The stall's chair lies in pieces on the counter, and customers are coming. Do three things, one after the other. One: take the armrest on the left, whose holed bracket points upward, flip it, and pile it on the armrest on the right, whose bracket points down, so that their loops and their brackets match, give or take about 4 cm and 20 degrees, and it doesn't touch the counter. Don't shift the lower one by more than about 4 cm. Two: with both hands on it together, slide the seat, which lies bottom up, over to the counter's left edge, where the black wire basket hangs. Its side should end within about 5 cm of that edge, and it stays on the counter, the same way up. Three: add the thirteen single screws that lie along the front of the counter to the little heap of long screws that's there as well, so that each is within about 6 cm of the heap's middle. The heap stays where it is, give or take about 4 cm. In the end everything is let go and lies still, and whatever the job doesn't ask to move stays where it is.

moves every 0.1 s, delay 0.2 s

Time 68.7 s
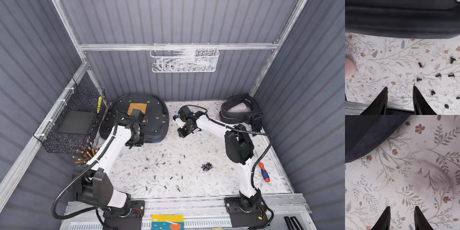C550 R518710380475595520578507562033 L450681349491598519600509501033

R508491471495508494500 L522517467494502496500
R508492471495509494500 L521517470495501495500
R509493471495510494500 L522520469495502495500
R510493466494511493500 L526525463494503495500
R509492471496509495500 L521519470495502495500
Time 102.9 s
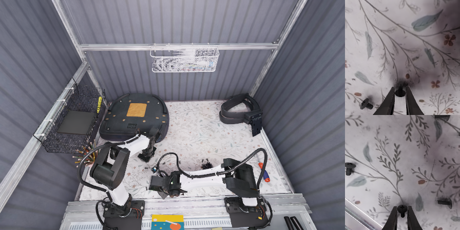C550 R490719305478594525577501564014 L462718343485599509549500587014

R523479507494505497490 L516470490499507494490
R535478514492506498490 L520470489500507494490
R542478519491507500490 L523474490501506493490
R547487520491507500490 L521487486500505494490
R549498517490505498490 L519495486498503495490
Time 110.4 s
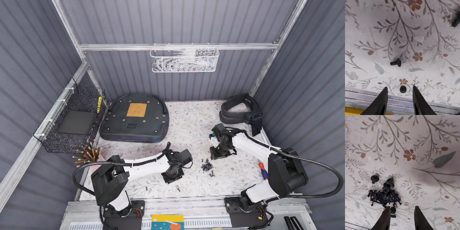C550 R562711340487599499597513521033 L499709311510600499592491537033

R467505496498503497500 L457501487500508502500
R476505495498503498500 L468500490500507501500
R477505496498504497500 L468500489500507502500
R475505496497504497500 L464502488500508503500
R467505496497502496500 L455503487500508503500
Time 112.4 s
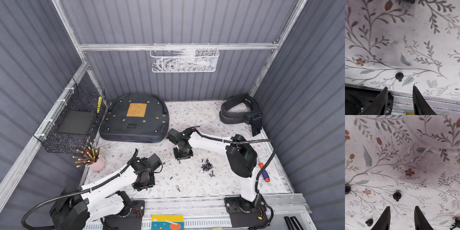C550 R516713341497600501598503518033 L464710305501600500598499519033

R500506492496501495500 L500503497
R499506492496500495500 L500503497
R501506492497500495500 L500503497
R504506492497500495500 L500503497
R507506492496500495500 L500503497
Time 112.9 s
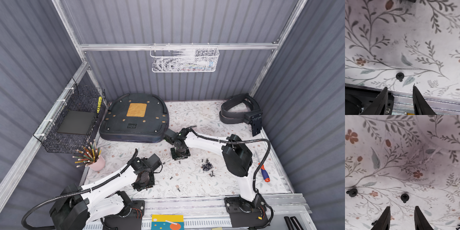C550 R512714341498600501599502517033 L464710304501600500598499519033

R508506493496500496500 L500503497
R507506493497500496500 L501502498
R508506493497500496500 L502501499
R508506493497500496500 L502500500
R508506493496500496500 L502500500
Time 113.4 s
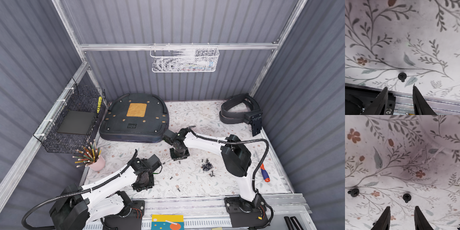C550 R512714340498600501599501517033 L463711304500600499598500519033

R507506493496500496500 L502500500
R507506493496500496500 L502500500
R507506493496500496500 L502500500
R507506493497500496500 L502500500
R507506493497500496500 L502500499
R506505494497500497500
R506505494497500497500
R506505494497500497500
R506505494497500497500
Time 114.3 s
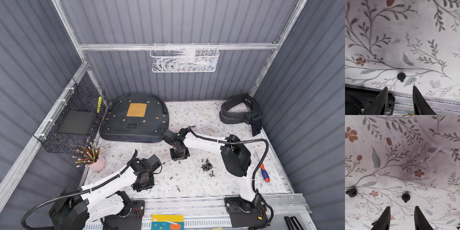C550 R512714340499600500599501517033 L464711304501600499598499519033

R506505494497500497500
R505505494497500497500
R505504495497500497500
R503503496
R502502497
R501500498
hold
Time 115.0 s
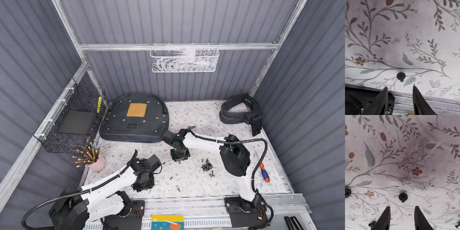C550 R513715339502600499599498517033 L464711303501600499598499519033

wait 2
R500506498 L500506501
R500512498 L501512501
R500517499 L501517501
R501520498 L502518501
R502520498 L503515503
R502517498 L504511503
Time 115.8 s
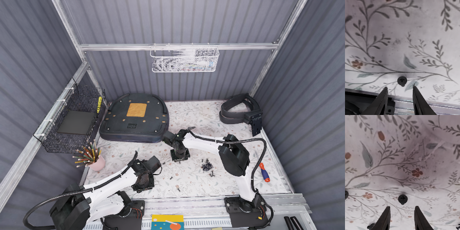C550 R513717339503600498599498517033 L463715303501600498598499519033

R501512499500500501468 L504506503501500499467
R501509498500500500468 L503504502501500500467
R502507498500500500487 L502502501500500500487
R502507498500500500487 L501502501500500501487
R502507498500500500487 L500502501500500501487
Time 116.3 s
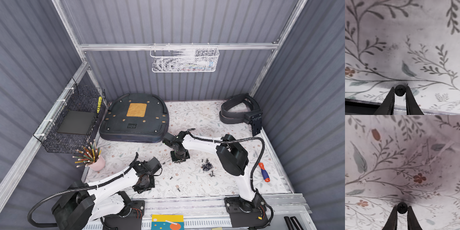C550 R513720339503600498599498517014 L464718303502600499598498519014

R502507498
R506484498 L507485503500503499490
R511461498 L514468505501507497490
R524460499500500503490 L527466510502509496490
R535461501501500505490 L536473512502510496490
R546472501501499506490 L538486511500510498490
R537486500500499504490 L527493507499507499490
R534495499499497504490 L531494511500506497490
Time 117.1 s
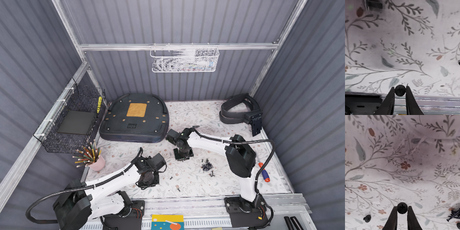C550 R520711339501600499599499515014 L472710307506600501599494511014

R534497499499497506490 L537493514502506495490
R540497498500496507490 L546494517502507495490
R531493501501497507490 L539494515502506495490
R528493502502496508490 L539494516502506495490
R530496502502496508490 L540494516502506495490
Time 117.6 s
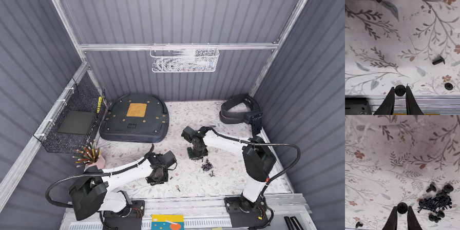C550 R537710338500600496599501513014 L483710310507600499600493503014

R538498499501496508490 L547494517502508495490
R531497501501496507490 L538495514502507495490
R529496501502495507490 L538495514503507495490
R531498500502495508490 L540495514502507495490
R538499497501495508490 L547495516502508495490
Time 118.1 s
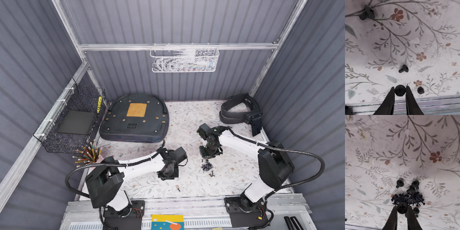C550 R552709340495600497599506512014 L496709315511599500599489498014

R529498499501496507490 L539496514502507495490
R527498499502494507490 L538496513502507495490
R530499497501493507490 L540496513502508496490
R538500495501494507490 L547495515502509495490
R529498496501495506490 L537496512502508496490
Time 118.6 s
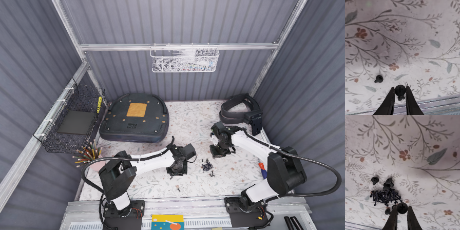C550 R566709340489599497599511512014 L509708320514599500599486491014

R527499495501493507490 L535497511501508496490
R529500494500493507490 L538496512501508496490
R538500493500494508490 L546496514502509496490
R528500492500494506490 L536498509501508497490
R526499491501492507490 L534498508501508498490
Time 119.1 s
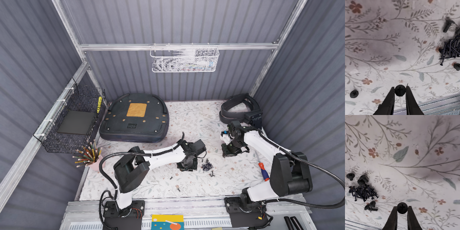C550 R581709342485599499598515511014 L524708326519598501597481484014

R527499492501492507490 L534498509500508498490
R535499493501494508490 L542497512501509497490
R526500494500494507490 L533499508501507498490
R509499497501493506490 L533502507501508498490
R497498499502493505490 L535505508500508498490
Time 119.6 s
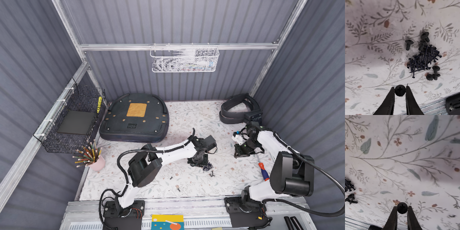C550 R597709341481598499598519510014 L538707331523597501595478476014

R493497499502494505490 L538506510500508497490
R494497499501496504490 L526513505500507498490
R494497499501497504490 L512517499500505500490
R495497499501498504490 L505516497500504500490
R495497499501498504490 L506516498500503499490
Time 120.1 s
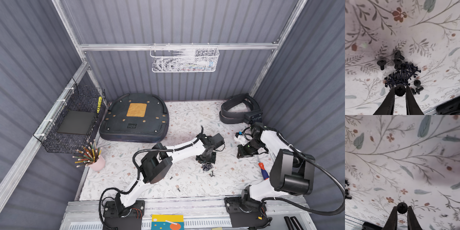C550 R600709340479598498597521514014 L549710335525597500592476471014

R495497499501498504490 L506514499500503499514
R494497500501498504490 L507510500501503499510
R481497495502496504490 L506498500501503499508
R467497489502493504490 L506489500
R460498486503493504490 L506483500
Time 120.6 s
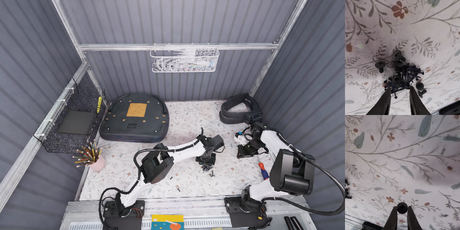C550 R599709340479598497597521515014 L549712335525597499592476470024

R456499482503495504490 L492483501501505500510
R456500483503497504490 L476487501501508502510
R456501484502498504490 L464490500501510504506
R457501484502499504490 L458485503502511502500
R458501485502500504490 L459482507504511500500
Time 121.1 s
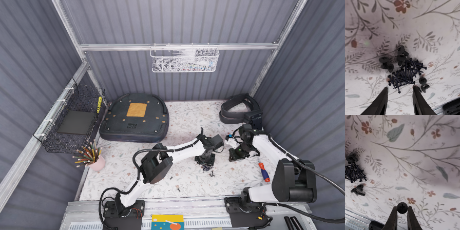C550 R585708335480598497594520527014 L545712333521598497592479466033

R458501484502500504490 L459484507504512500500
R461505486502500504490 L461487508504513500500
R465510487501501504490 L461490508504514501500
R468513489501501504490 L460492508505514501500
R478514494501502504490 L460492508505514501500
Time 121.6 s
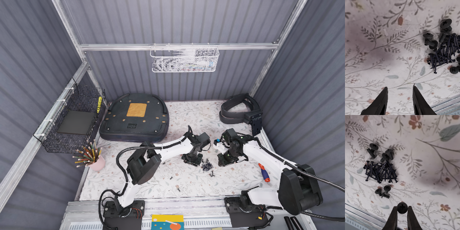C550 R569709329479598497592520534014 L527709334515599494589484456033

R488515499501503503490 L459491508505514501500
R495517501501503503490 L460491510505513501500
R496516500501502503490 L458492510506513502500
R497513500501501503490 L457494510506514503500
R497510501 L457495509505514503500
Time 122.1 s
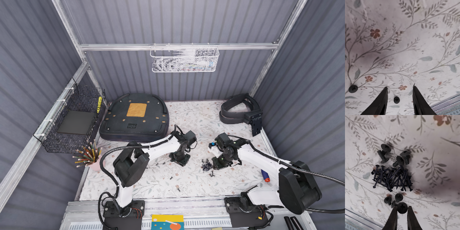C550 R563714327479598497592521534014 L509709335510599492583487445033

R497507500501500502514 L457495509505514503500
R497505499501500502510 L455495508505514504500
R498504498500500502508 L455495507505515504500
R498495497 L456502507504514504500
R498486497 L457509507504514505500
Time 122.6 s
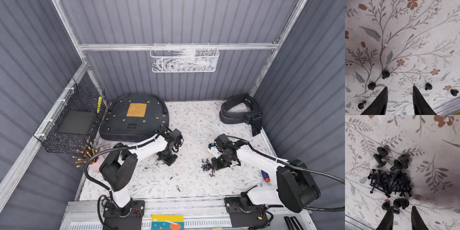C550 R562716327478598498592521533024 L492709337506600493576491435033

R498480497 L463513507504513504500
R484480493504499502510 L479507508504510503500
R471485485507498501510 L492500510505508500500
R462491479508497500506 L501495510505505499500
R462497481508500499500 L501495508505503499500
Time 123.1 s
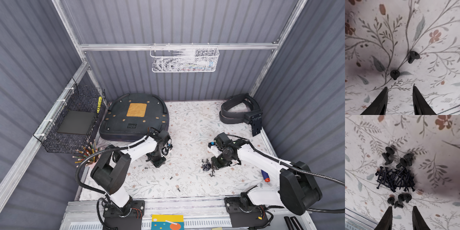C550 R560712326478598498591521535030 L478713336500600492568495427033

R463500485509503499500 L500495507504502500500
R462501488510504499500 L499495507504502500500
R472501495509505500500 L499496506503502500500
R469500497510505501500 L499496506503502500500
R463496497511505502500 L499496506503501500500
